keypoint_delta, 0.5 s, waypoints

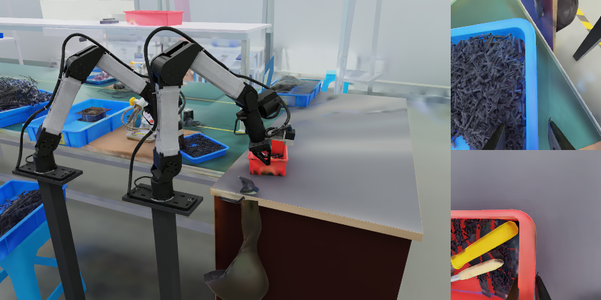R 137 497 1066, 35 93 8, -14 14 -98, 12. L -177 533 1249, 49 83 -27, -76 26 -59, 38. Camera 556, 0 40 92, 100 0 0

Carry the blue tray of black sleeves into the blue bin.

R500500500498502487502498512 L498504498501499500494504495
